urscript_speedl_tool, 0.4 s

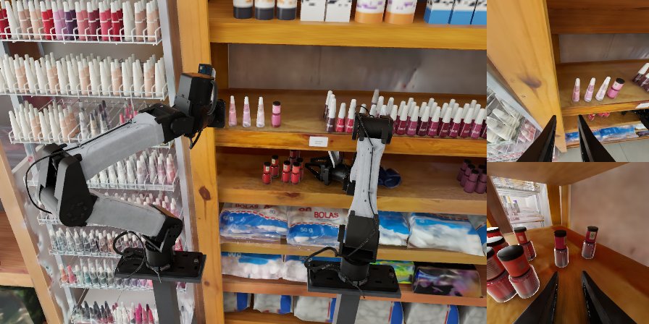R 227 717 1153, -79 6 60, 61 0 80, 34. L -79 437 976, 18 26 95, 98 -1 -18, 32. Camera 749, 0 53 85, 100 0 0

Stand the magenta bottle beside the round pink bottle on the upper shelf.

speedl(in_tool([0.001, -0.010, 0.028, 0.03, 0.00, -0.02]), a=5) # right
rq_move(165) # right
speedl(in_tool([0.000, 0.000, 0.000, 0.00, 0.00, 0.00]), a=5) # left
rq_move(166) # left
